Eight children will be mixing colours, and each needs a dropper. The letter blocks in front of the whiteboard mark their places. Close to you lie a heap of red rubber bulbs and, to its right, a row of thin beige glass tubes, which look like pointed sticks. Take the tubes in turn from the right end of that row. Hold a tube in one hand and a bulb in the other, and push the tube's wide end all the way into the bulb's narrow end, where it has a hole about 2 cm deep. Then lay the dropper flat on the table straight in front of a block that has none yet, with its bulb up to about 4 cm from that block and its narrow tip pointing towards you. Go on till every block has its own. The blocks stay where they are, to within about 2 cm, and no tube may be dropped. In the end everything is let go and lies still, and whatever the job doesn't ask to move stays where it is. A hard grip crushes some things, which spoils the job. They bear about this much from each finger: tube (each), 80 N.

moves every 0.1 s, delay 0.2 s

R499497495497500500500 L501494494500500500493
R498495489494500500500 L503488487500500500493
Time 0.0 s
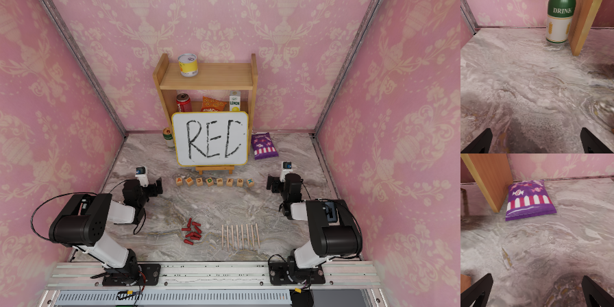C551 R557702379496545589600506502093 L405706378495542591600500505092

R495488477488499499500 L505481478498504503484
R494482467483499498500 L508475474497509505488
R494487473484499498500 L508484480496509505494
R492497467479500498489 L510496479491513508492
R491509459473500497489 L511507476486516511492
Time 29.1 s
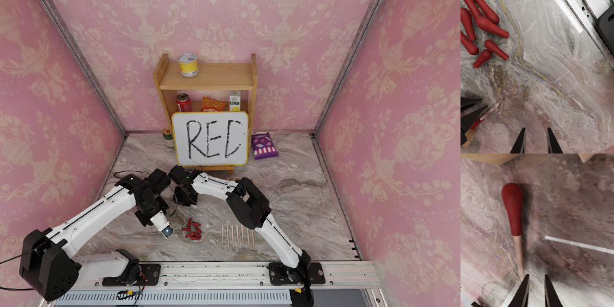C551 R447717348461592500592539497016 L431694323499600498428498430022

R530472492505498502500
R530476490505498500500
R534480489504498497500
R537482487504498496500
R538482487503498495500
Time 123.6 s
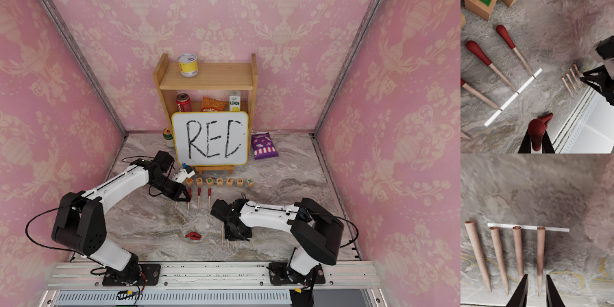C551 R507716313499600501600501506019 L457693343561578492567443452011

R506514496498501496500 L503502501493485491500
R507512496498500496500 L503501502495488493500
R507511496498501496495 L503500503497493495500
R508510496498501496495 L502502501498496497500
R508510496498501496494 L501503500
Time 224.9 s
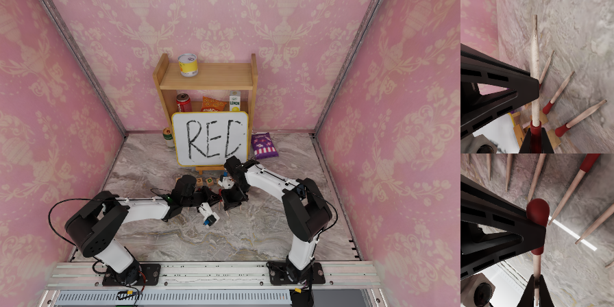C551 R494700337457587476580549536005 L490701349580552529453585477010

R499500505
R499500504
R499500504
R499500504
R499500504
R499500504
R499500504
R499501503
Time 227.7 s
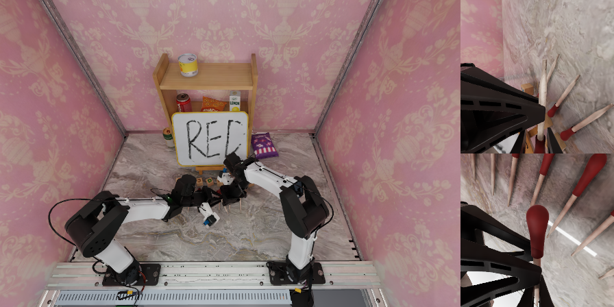C551 R493701341455587480579549536005 L491699348583550527455587478022

R509501498499503496496 L463491489491489501500
R518504503502507492496 L460497486485484501500
R526507507504511487496 L460505484480480502500
R534508510506514484496 L460514483476477502500
R538504515509516482496 L458518484475475503500
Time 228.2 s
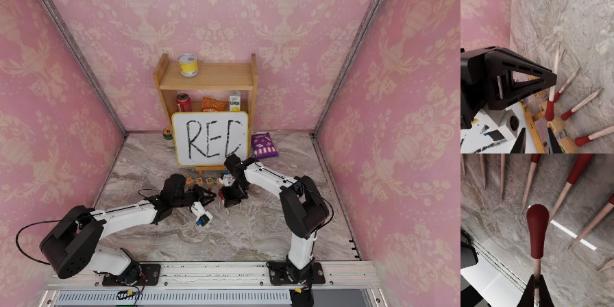C551 R497703339461590478584544532005 L482690345582547532461587470022

R540503517510517482496 L457520485474474503500
R541504517511517481496 L457521485474473503500
R541508516510517480496 L457522484474473503500
R540510517510517480496 L456524483474473503500
R537514518511517480496 L456524483474473504500
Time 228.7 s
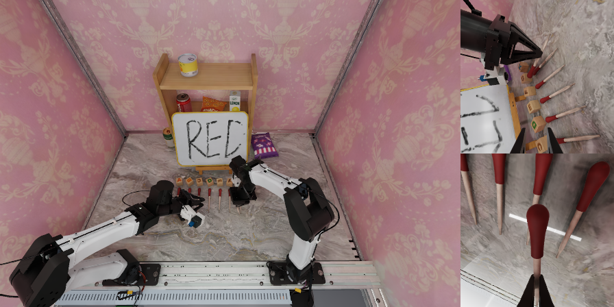C551 R510707343479597490596522518005 L471688338575553539475578443022

R535517519512518480496 L456524483474473504500
R531521518510513486496 L456525481474473504500
R527525518508509491496 L455526481473473504500
R520523516505505495496 L455526480473473504500
R514519514504503497496 L458526481475475504500
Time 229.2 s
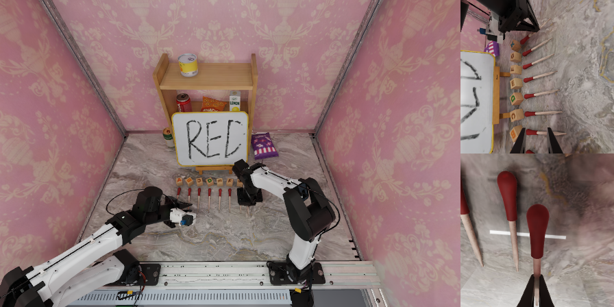C551 R521713347498600500600502503005 L459687332566560544495563422022

R507511512505500498496 L466523484479479504500
R505506509504500499496 L471520486482482504500
R504504507504499498496 L474517489484484504500
R505503505503499498496 L476514491487486504500
R505503504502499498496 L478510493489487504500
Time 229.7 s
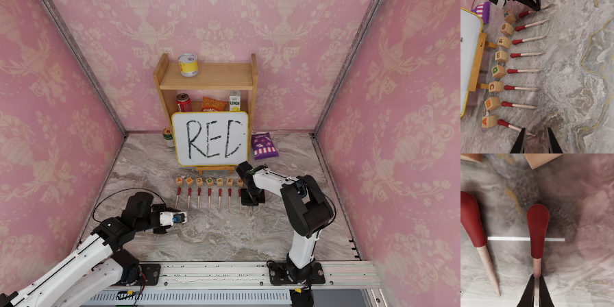C551 R523718349499600502600501500005 L449691326557570543514543411022

R505503503502499498496 L481507494491489503500
R504502503 L484506497494491503500
R503501502 L485506497494491503500
R502501502 L485506496494491503500
R502500501 L485506496493491503500
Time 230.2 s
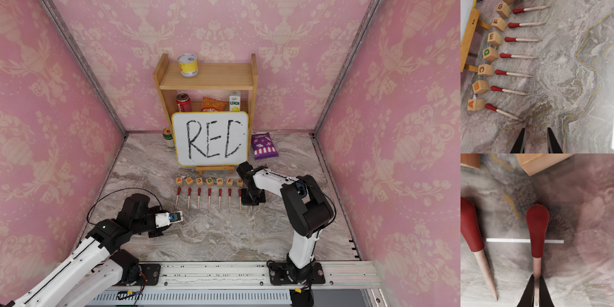C551 R524718350500600503600500501005 L446692324554573542521537409022

L487504498495492503500
L489504500497494503500
L491504500498495503500
L491504501498496503500
L492504501498496503500
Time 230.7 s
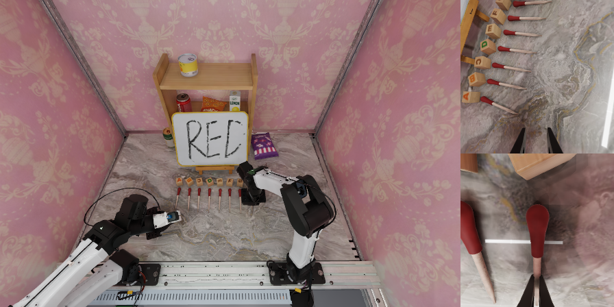C551 R525719350500600504600500501005 L444692323552575541525533409022

L492504502498496503500
L494503501499497503500
L495503501499498503500
L497502501
L499502501
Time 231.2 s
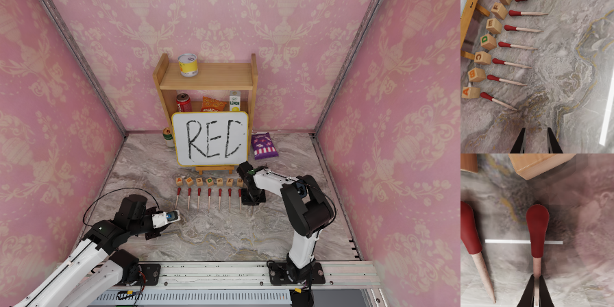C551 R525719350500600504600500501005 L442693323550576542527532409022

hold
hold
hold
hold
R500500500500500500514
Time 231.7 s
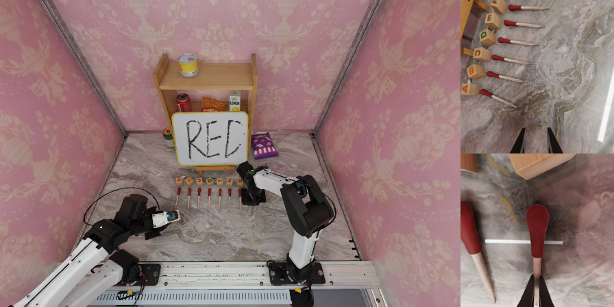C551 R525719350500600504600500501005 L442694323548577541527532409022

R500500500500500500511
R500500500500500500509
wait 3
R499495500
R498490500
R500478498
R502466496
R513455488503497501500
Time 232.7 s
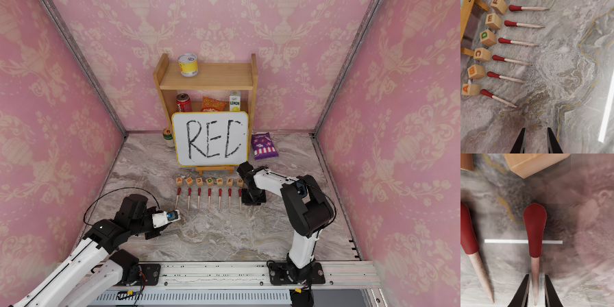C551 R525718349501600502600499500016 L442693323548577542527532409022

R524450481507494502500
R533458474507492501500
R537470468506491500500
R533480471504490499500
R528484475504490499500
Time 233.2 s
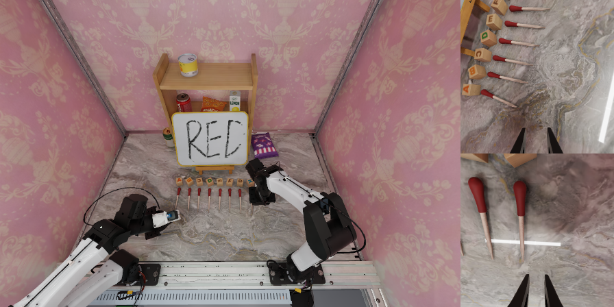C551 R534703343498599511600501505016 L442693324548577542527532409022

R522484481504490499500
R518486484504491499500
R515489487503493499500
R512491488502494499500
R510493491501495500500
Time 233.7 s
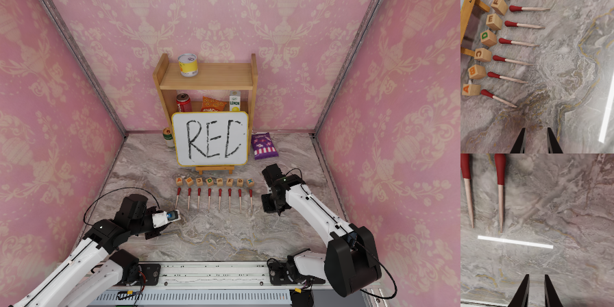C551 R543697335497599516599500514016 L442693324548577542527532409022

R508493492501496500500
R507494493502496500500
R505494493502496501500
R505494493502496501500
R504494495502497501500
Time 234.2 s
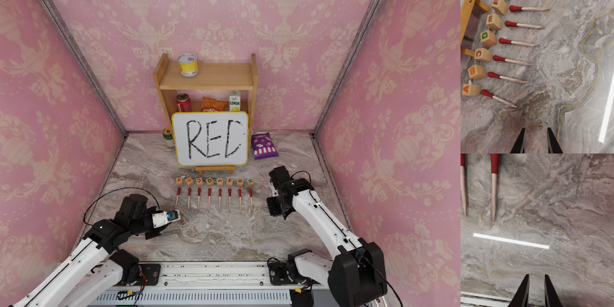C551 R547696332498598517598499518016 L442693324548577542527532409022

R501495496501497501500
R499497498
R498498499
R498498499
R498497499
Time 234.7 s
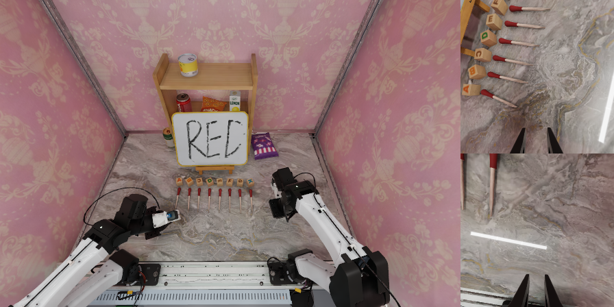C551 R549695331498598518598498520016 L442693324548577542527532409022

R498498500
R498498500
R498499500
R499499501
R499499501
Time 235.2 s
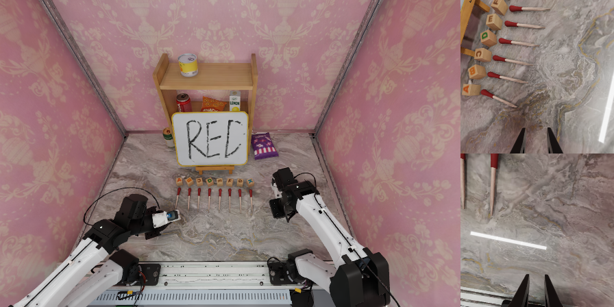C551 R549694331498598518598499520016 L442693323548577542527532409022

hold
hold
hold
hold
hold
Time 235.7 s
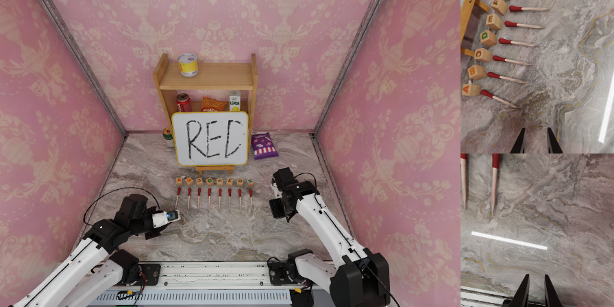C551 R548694331497598518598499521016 L442693323548577542527532409022

hold
hold
hold
hold
hold
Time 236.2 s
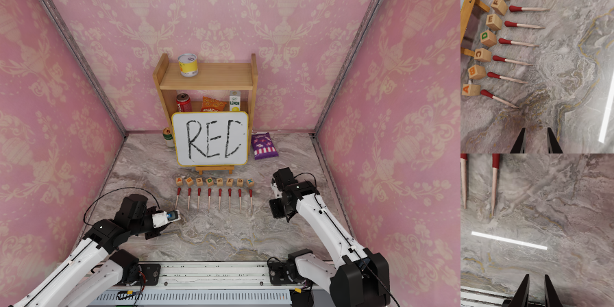C551 R548694331497598518598499521016 L442693323548577542527532409022

hold
hold
hold
hold
hold
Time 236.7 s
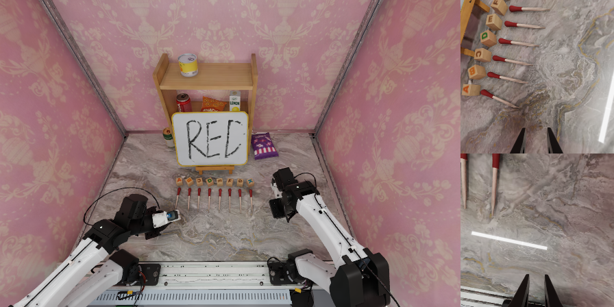C551 R548694331497598518598499521016 L442693323548577542527532409022

done
